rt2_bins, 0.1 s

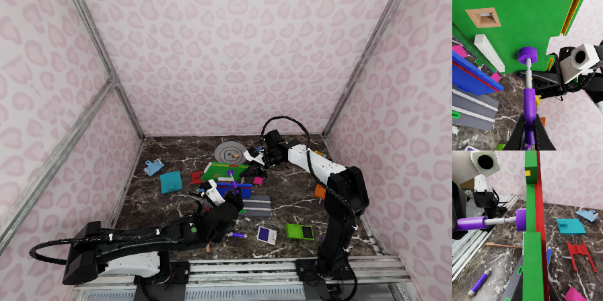R 305 -2 223, -27 91 -31, 96 28 -1, 10. L 207 20 254, 87 -42 -27, 6 -45 89, 11. Camera -140 64 874, 66 -1 -75, -2 -100 0

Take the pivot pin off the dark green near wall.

0 128 128 128 128 127 128 255 130 139 114 146 142 133 255
